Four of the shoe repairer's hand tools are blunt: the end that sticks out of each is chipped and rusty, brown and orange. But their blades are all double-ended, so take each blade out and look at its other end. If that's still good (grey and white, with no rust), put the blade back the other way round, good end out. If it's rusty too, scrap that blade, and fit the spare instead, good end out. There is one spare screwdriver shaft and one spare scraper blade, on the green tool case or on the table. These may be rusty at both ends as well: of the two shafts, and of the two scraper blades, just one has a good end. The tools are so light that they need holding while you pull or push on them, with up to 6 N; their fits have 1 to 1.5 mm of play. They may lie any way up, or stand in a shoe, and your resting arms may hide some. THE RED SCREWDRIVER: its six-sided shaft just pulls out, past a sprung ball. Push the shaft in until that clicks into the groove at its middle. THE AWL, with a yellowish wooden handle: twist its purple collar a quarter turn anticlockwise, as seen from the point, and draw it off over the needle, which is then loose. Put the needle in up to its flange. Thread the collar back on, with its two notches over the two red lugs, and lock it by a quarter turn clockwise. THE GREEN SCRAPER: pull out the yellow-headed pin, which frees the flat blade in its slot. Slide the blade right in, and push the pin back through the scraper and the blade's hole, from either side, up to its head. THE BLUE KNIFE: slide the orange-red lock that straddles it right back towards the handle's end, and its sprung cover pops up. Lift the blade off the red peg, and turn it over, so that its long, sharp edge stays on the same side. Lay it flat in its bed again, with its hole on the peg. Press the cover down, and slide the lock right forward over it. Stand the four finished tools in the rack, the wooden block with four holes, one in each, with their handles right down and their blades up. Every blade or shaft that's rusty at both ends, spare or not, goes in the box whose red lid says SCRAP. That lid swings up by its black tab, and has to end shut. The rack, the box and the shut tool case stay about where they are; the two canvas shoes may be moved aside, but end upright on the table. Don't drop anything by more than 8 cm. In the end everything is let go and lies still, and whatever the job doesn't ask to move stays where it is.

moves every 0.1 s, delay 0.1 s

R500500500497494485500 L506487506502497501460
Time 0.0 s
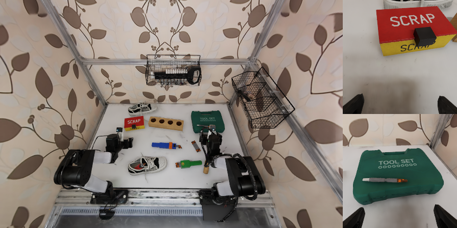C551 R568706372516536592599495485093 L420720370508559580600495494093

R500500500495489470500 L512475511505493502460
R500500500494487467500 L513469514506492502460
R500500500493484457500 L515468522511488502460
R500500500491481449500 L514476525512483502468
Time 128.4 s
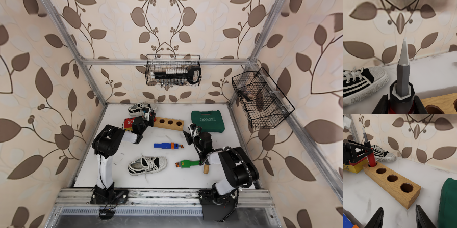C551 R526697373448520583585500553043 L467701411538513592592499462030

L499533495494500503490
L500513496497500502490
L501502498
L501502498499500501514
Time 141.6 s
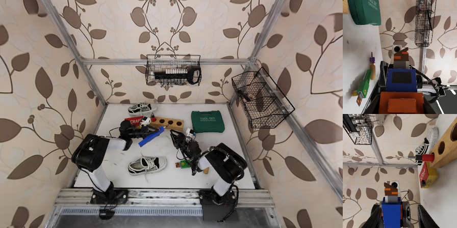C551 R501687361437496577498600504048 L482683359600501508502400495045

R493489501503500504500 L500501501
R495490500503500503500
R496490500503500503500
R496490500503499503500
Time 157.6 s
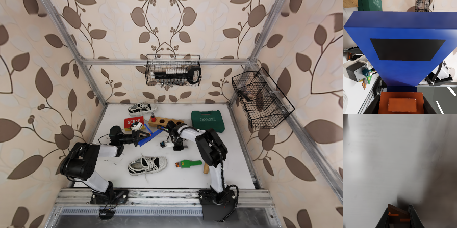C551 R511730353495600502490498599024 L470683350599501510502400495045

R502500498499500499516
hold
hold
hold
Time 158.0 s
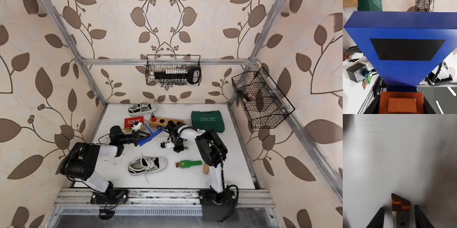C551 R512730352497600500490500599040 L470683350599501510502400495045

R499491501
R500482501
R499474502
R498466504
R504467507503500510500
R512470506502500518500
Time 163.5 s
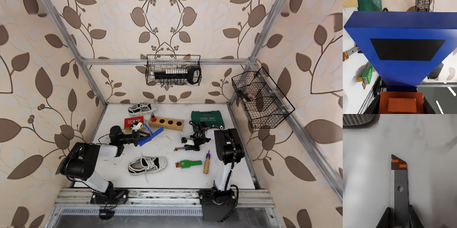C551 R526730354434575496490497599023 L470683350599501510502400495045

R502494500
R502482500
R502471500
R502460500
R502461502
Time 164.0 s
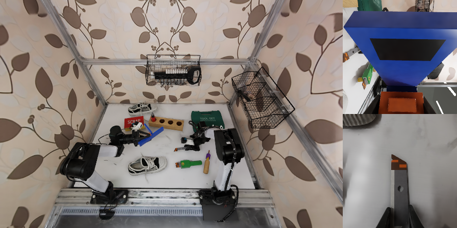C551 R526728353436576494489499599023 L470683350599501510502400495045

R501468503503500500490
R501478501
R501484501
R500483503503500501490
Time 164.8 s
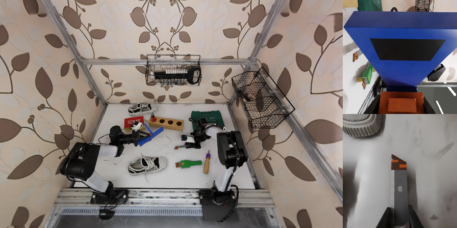C551 R526721353437577495489498599023 L470683350599501510502400495045

R500498501
hold
hold
hold
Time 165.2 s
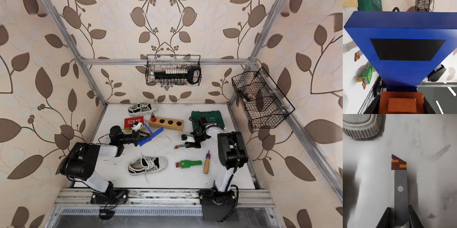C551 R526720354437577495489498599023 L470683350599501510502400495045

hold
hold
hold
hold
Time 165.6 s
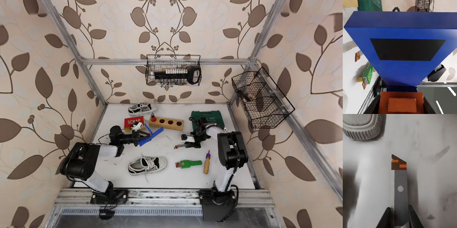C551 R526719354436577495489497599023 L470683350599501510502400495045

hold
R509499512500498500490 L500500500514501501490
R518497523500496500490 L500500500528501503490
R526496532500494499490 L500500500540501504490
R521501517497494499490 L500500500532501503490
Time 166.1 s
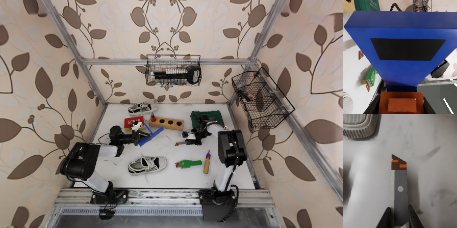C551 R528717360435576497487494599023 L470683350599502510503402481045

R520503509495492499490 L500500500534501503490
R522503508494491499490 L500499500538501503490
R526501517494490499490 L500499500544501504490
R521503509494493499490 L500500500534501503490
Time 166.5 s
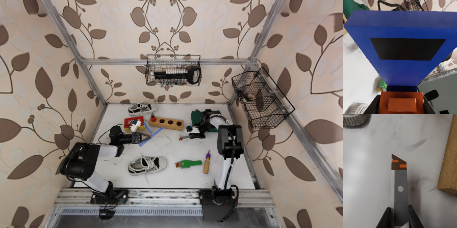C551 R535715370436576494481492598023 L470683350599502510507414449045

R513505495493495498490 L500500500543501504490
R504507483492496498490 L500500500553501505490
R500508484493497498490 L500500500565501506490
R500508488494498498490 L500500500570501506490
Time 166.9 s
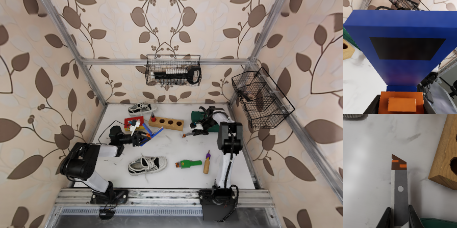C551 R540714374435576492479492597023 L470683350599502510509438422045

R500509490495498498490 L507513503552501510490
R500509491495499498490 L514527506532500513490
R500508493496499498490 L517534508515498515490
R500506494497499498490 L518540512506496516490
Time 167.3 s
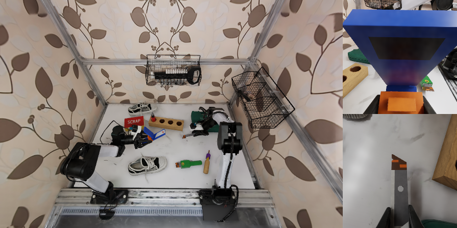C551 R540715373436576490477494597023 L472686350599505510510488401045

R500504496 L517546514501495518490
R501503497 L516547514498495517490
L516550513496494518490
L516551513495494518490
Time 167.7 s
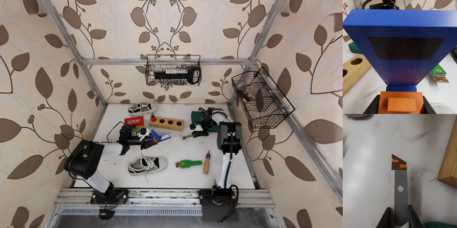C551 R540716371437577487476497597023 L479697352597521513514497401045

L515547513496494517490
L515547514496494517490
L515547514496494518490
L515544513497495517490
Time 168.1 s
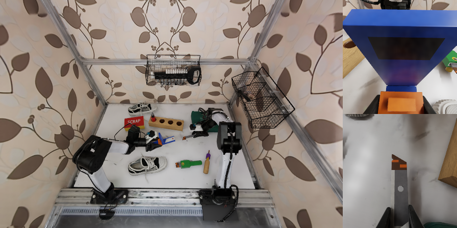C551 R540716371437577487476497597023 L485710355592537517519498402045

L515545513497495517490
L515547512496494517490
L514546512496494516490
L508534508497495512490
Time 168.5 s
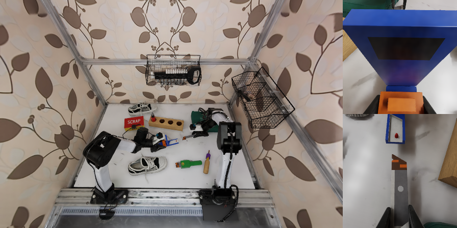C551 R540716371437577487476497597023 L491722358584551519522500402045

L501521506497496507490
L498511505498497504490
L499507504498498502490
R485501497 L499507503
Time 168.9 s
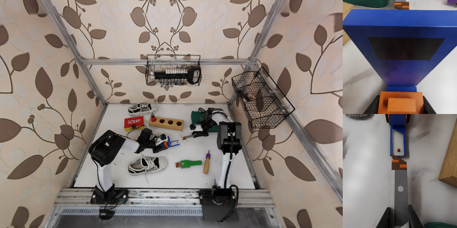C551 R540716371437577487476497597023 L492727359579558521525501403045

R471502494 L500506502
R460502492 L500506502
R458497495503501501490 L500505500
R465491501505503501490 L500503499
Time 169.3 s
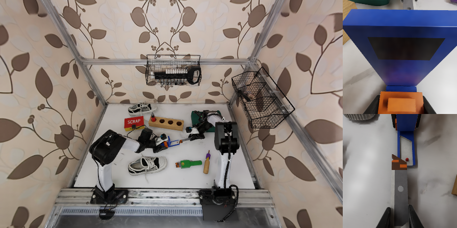C551 R532721366438576481473502596023 L492728359578558521526501403045

R472486506506505502490 L500502499
R477484509507505503490 L499502499
R481484508506504503490 L499502499
R485488507505503503490 L500502498
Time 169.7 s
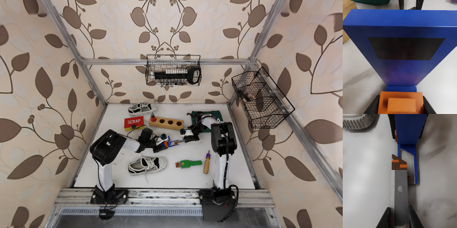C551 R524722364439577482474502597023 L492728359578558521526501403045

R488490507505503503490 L500502498
R489492506505502503490 L500502498
R490493506505502503490 L499502499
R489493507505502503490 L499502498
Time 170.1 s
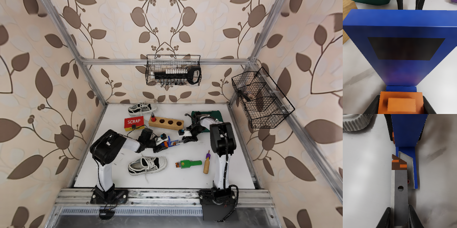C551 R522724364439578483475502597023 L492728359578558521526501403045

R490494507505502503490 L499502498
R491493506504501503490 L500501498
R492491506504501503490 L500501498
R493490506504501503490 L499501498
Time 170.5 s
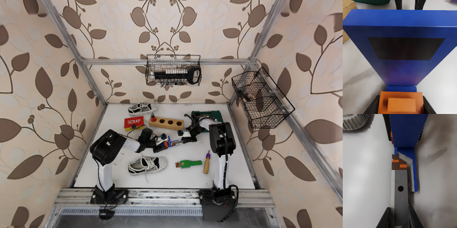C551 R521725364439578484476501597023 L492728359579558521526500403045

R493490506503501503490 L499502499
R493490505503501503490 L499502499
R493490505503501503490 L499501499
R494490504503501503490 L499501499
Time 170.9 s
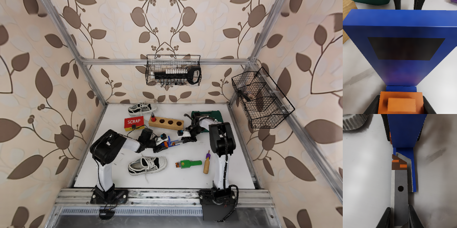C551 R521725365439578485476500597023 L492728359579558521526500403045

R496491504503501503490 L500501499
R498492503502501502490 L500501498
R499494502
R500497501
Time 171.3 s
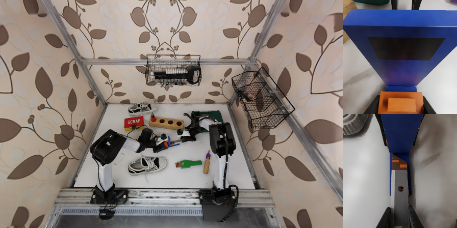C551 R520723366437576487477497597023 L492728359579558521526500403045

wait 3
R499501501499498500490
R498501502497496500490
R498504502498496500490
R498510501497496500490
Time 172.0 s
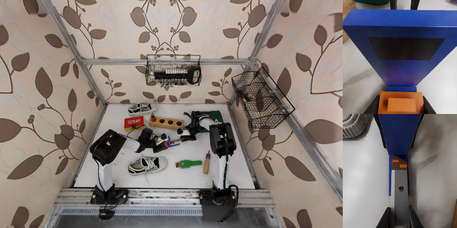C551 R519721367436576487476496597023 L492728359579558521526500403045

R500515495496497500490
R500515495496498499490
R500512496497498499490
R500511497497498500490
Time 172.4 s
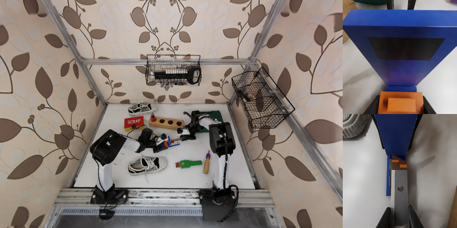C551 R519721367436576486475497597023 L492728359579558521526500403045

R500511497497498500490
R500511497497498500490
R500510497497498499490
R500506498
hold
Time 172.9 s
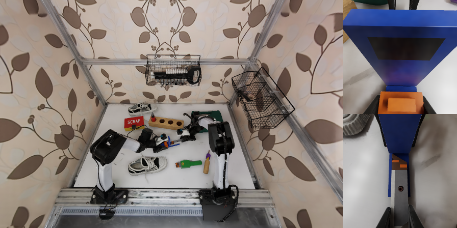C551 R519724366437576483474499597023 L492728359579558521526500403045

hold
hold
hold
hold
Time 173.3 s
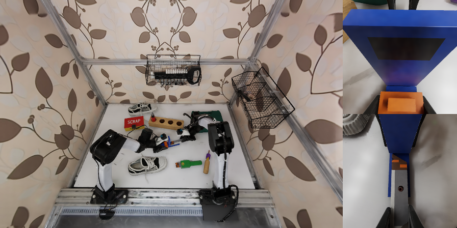C551 R519724366437576483473499596023 L492728359579558521526500403045

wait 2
R501503501500501500490
R502506501500501501490
R502509501500501502490
R502508501
R502507500
R502504499
R503504499
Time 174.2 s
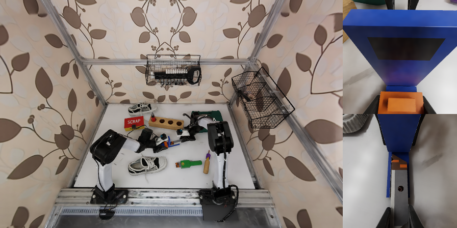C551 R519725367437575483473499596023 L492728359579558521525500403045

R503503499
R503503499
R502503498
R501502499
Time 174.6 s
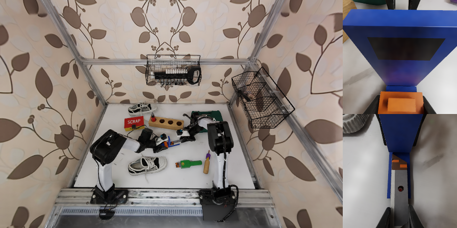C551 R518726366436575483473499596023 L492728359579558521525500403045

R501502501
R501503502
R501503501
R501503500
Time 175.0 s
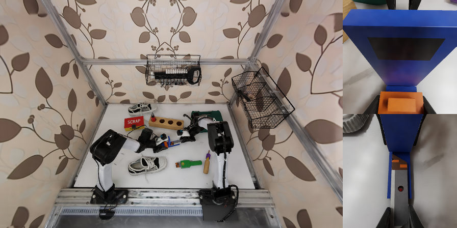C551 R519727366435574483473499596023 L492728359579558521525500403045

hold
hold
R500502499
R500504499
R500503499
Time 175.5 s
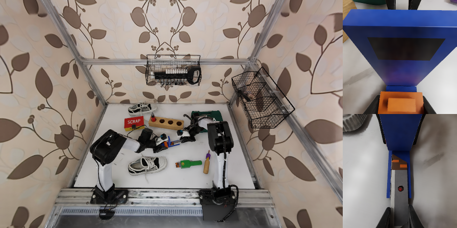C551 R519727366435574483473498596023 L492728359579558521525500403045

R499502499
R499501499
hold
hold
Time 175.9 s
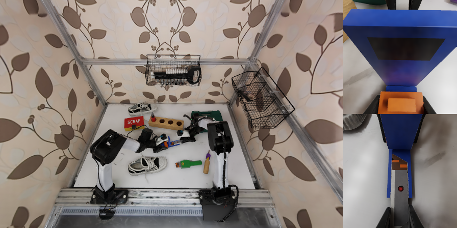C551 R519728366435574483473499596023 L492728359579558521525500403045

R499502500
R499503500
R500503500
R500502500
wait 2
R500501500499500500518
R500501500499500500518
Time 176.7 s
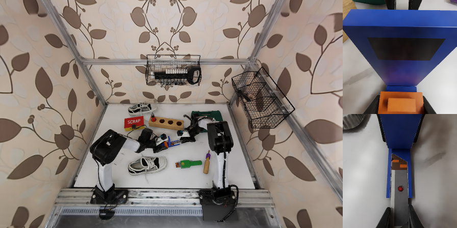C551 R519728366435574483474499596023 L492729359579558521525500403045

R500501500499500500516
hold
R500498501
R500498501
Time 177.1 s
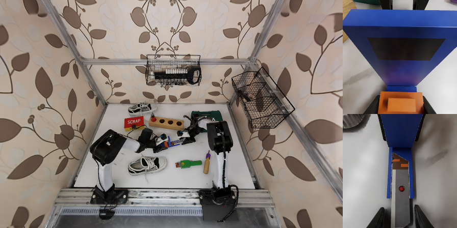C551 R519729366435574482474500596040 L492729359579558521525500403045

R511485504
R522472506
R520474506
R514481503
R509476481507499499461
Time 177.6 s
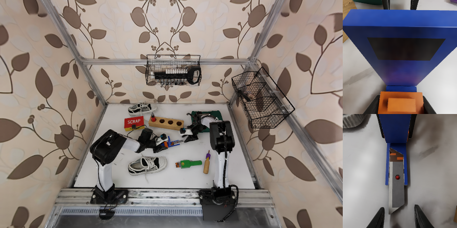C551 R524725369435574483475500597040 L492729359579558521525500403045

R509465466515499499461
R509457459523499499483
R506453470530500499500
R501464482533500498500
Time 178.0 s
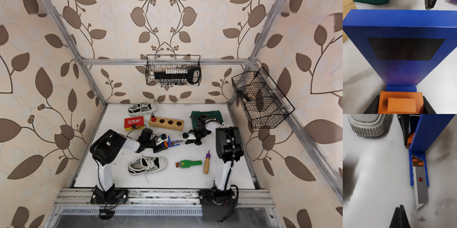C551 R527716356434574490475492597000 L492729359579558521525500403045

R497476484531501497500
R490484487530502497500
R486486491530503497500
R481488499531504498500
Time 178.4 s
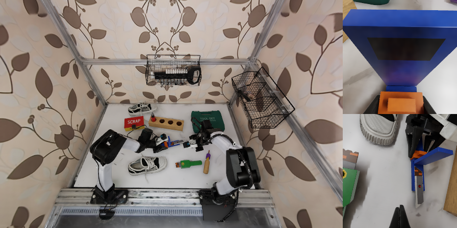C551 R525709345434575509474466590000 L492729359579558521525500403045

R477489506531505499500
R472493512532506499500
R468495517533508500500
R464497524533509501500
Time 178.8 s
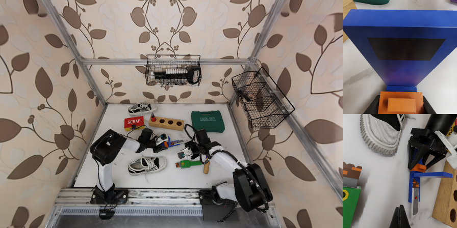C551 R518709340435572523471448580000 L492729359579558521525500403045

R464495530532510503500
R471489533529511505500
R476488534525511506500
R480485532522510506500
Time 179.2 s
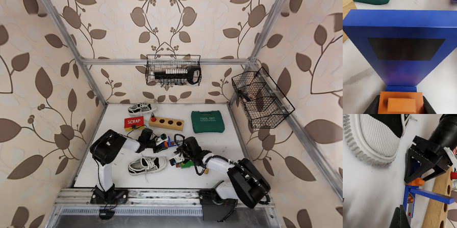C551 R506716340436567539469432566000 L492729359579558521525500403045

R481486528519508506500
R483486523517507506500
R486486520515507506500
R488485518513506505500
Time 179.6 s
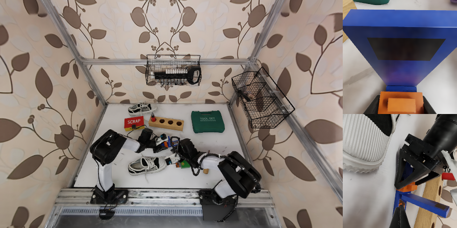C551 R501717345437561548471425559000 L492729359579558521525500403045

R490486516512506505500
R490486515511505505500
R490486514511505505500
R490486514510505505500
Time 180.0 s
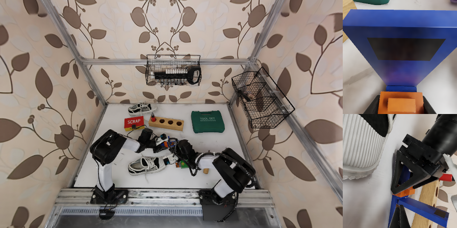C551 R499718346437559551472422556000 L492729359579558521525500403045

R492484513510505505500
R494482512509505505500
R495481512508505506500
R496482511508504505500
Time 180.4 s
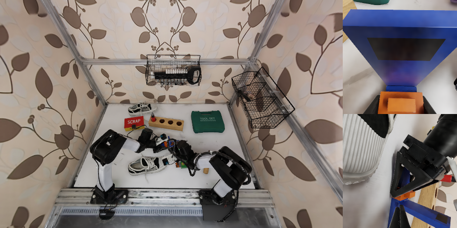C551 R497719347438558553472421554000 L492729359579558521526500403045

R496483510507504505500
R497483510507504505500
R497485508506503504500
R498488506504502504500
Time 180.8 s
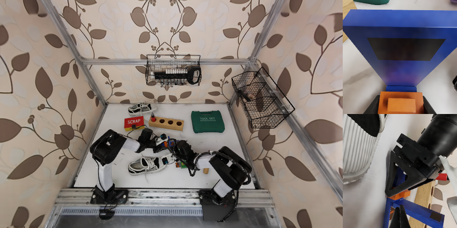C551 R497718348438556555474419552000 L492729359579558521526500403045

R498492503503501503500
R499494502
R500497500
hold
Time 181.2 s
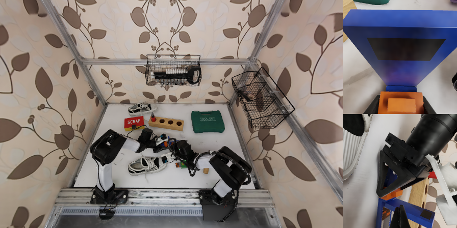C551 R496715350437551559477416549000 L492729359579558521526500403045

hold
hold
hold
hold
